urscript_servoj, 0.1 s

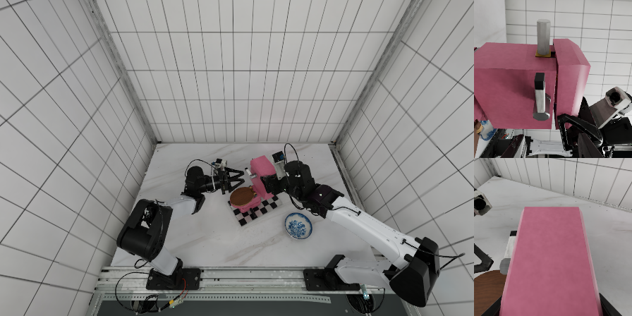R joints 40 72 61 -21 8 11, 318 -71 254, 73 43 -53, 46 -89 -8, 70. L joints -19 92 40 55 58 -95, 323 44 235, 23 -97 3, 4 4 100, 46. Camera -119 57 882, 64 1 -76, 0 -100 0
servoj([0.6929, 1.2557, 1.0650, -0.3733, 0.1460, 0.1846]) # right
rq_move(64) # right
servoj([-0.3269, 1.5997, 0.6904, 0.9685, 1.0051, -1.6663]) # left
rq_move(130) # left

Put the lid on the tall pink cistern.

servoj([0.7112, 1.2466, 1.0583, -0.3856, 0.1617, 0.1958]) # right
rq_move(177) # right
rq_move(128) # left
